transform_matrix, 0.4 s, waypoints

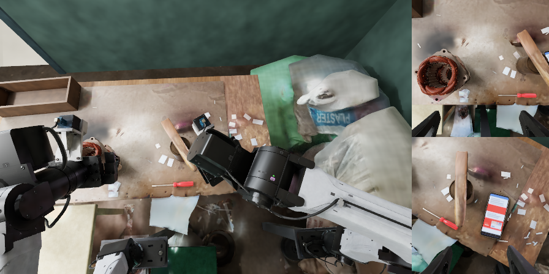R 250 53 225, 45 25 -86, 50 -87 1, 66. L 240 337 254, 48 0 -88, 1 -100 0, 94. Camera 113 78 727, 35 -2 -94, -5 -100 0
right matrix: 0.744 0.496 0.448 0.250 0.431 -0.868 0.246 0.053 0.511 0.010 -0.859 0.225; gripper: 0.066
left matrix: 0.878 0.007 0.478 0.240 0.007 -1.000 0.001 0.337 0.478 0.002 -0.878 0.254; gripper: 0.094

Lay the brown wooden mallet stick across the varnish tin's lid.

done
